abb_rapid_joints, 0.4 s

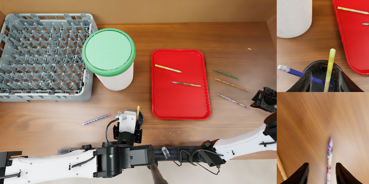R joints -55 116 83 -56 -4 63, 230 -546 56, 7 6 -100, -88 47 -3, 33. L joints -83 61 40 -47 -51 -67, 147 54 176, 78 -17 -60, -14 -98 10, 33. Camera 63 30 785, 31 0 -95, -2 -100 0
T_ROB_R: MoveAbsJ [-55.0,116.4,82.8,-56.4,-4.2,62.5], vmax, fine, tool0;
T_ROB_R: g_MoveTo 33.0;
T_ROB_L: MoveAbsJ [-83.1,60.8,39.6,-47.3,-50.6,-67.3], vmax, fine, tool0;
T_ROB_L: g_MoveTo 33.2;

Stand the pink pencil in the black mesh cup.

T_ROB_R: MoveAbsJ [-55.5,119.4,76.7,-49.6,-4.6,62.1], vmax, fine, tool0;
T_ROB_R: g_MoveTo 33.7;
T_ROB_L: MoveAbsJ [-67.0,49.7,51.8,-53.6,-43.7,-49.3], vmax, fine, tool0;
T_ROB_L: g_MoveTo 94.0;
